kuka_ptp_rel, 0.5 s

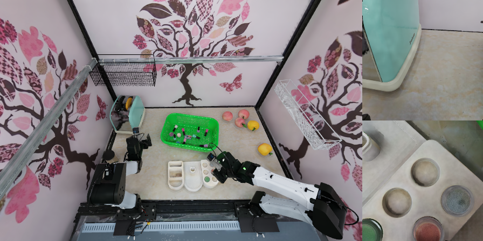R joints 47 62 32 -32 1 1, 176 -121 75, 34 33 -88, 72 -70 1, 36. L joints 0 86 22 44 -4 -1, 392 323 118, 94 9 -32, 10 -100 0, 94. Camera -132 65 887, 64 0 -76, -1 -100 -1

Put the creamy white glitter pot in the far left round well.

R: PTP_REL {A1 -7.83, A2 28.04, A3 35.98, A4 -9.84, A5 -8.42, A6 -16.56}
R: GRIP(35.6)
